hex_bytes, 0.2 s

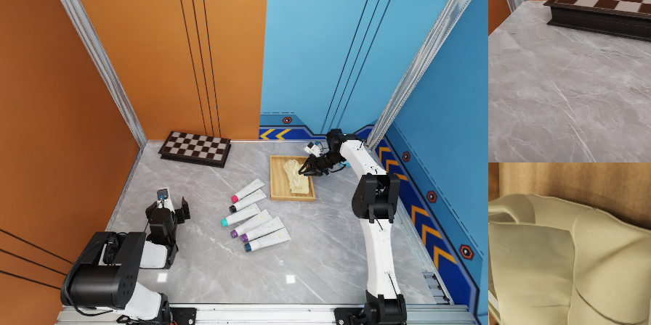R 246 751 572, -65 76 7, 76 64 9, 24. L -287 726 415, -23 32 92, 97 8 22, 96. Camera 797, -1 77 64, 100 1 0

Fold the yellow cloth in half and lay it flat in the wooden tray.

8028247CC7F78007FFBE1800800800800800800000
